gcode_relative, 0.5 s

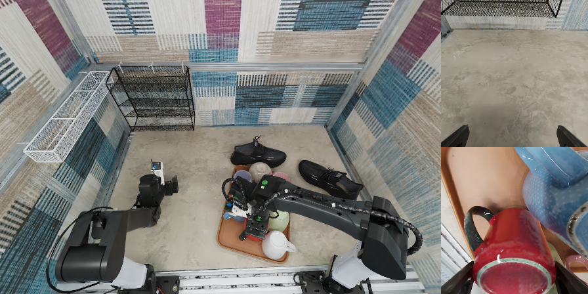R 177 -71 94, 0 -3 -100, 94 -33 1, 83. L 391 299 63, 87 -1 -49, 0 -100 1, 92. Camera -46 55 799, 63 -1 -77, -3 -100 -1

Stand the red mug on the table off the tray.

T1 G91 G1 X0.1 Y-0.2 Z19.2 A0.0 B-0.1 C-0.1 S41.7
